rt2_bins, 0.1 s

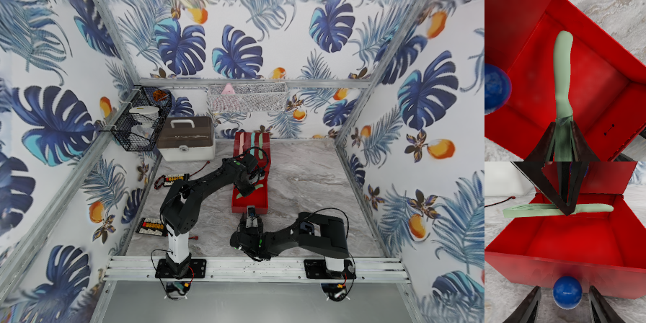R 216 23 43, 94 9 -34, 9 -100 -1, 49. L 316 32 90, 15 -23 -96, -83 -55 0, 18. Camera -127 56 862, 63 0 -77, 0 -100 0

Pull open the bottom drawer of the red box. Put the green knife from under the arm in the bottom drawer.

0 128 128 128 128 128 128 118 127 128 120 128 128 128 255
